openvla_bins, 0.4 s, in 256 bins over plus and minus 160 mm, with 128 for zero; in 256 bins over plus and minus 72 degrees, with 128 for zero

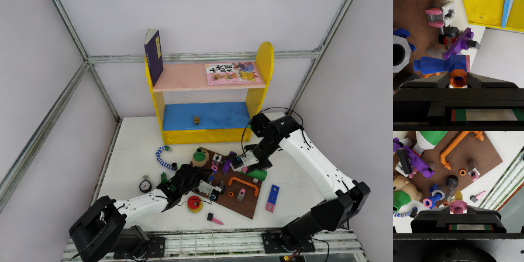R 197 148 709, -33 68 66, 37 74 -57, 27. L 60 190 807, 71 -16 68, 24 -86 -45, 21. Camera 877, -2 -65 -76

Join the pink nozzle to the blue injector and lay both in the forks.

116 101 131 116 119 151 43 128 128 128 127 128 128 29
